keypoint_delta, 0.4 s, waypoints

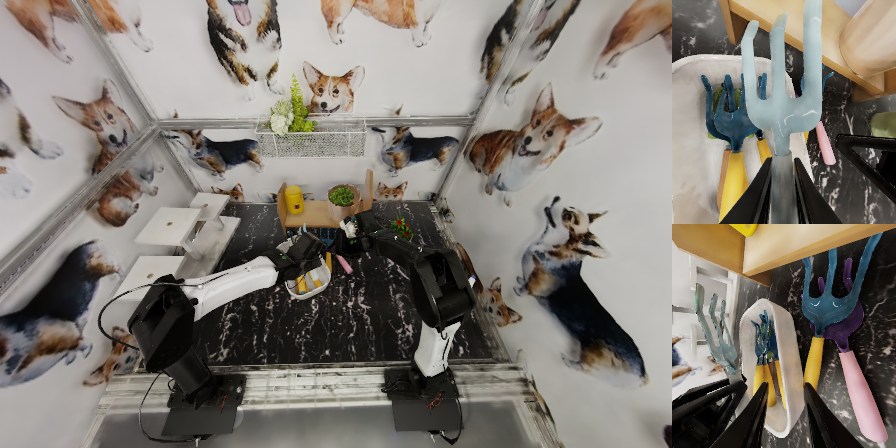R -7 686 451, -72 66 22, 69 70 16, 37. L -92 674 407, 10 78 62, 91 -32 26, 20. Camera 790, 0 76 65, 100 0 0

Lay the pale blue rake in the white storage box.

R492515497532535521538516513 L513511501435513492470492500
